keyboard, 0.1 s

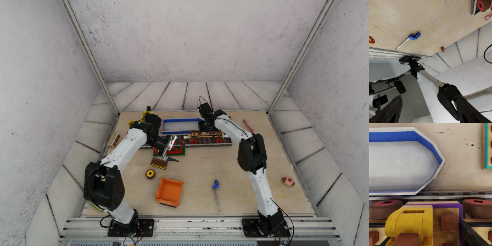R 129 790 635, -1 90 43, 100 -1 4, 63. L -25 657 389, 83 55 -14, 40 -41 82, 72. Camera 880, -1 75 66, 100 1 0

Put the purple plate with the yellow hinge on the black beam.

R> f1 x42
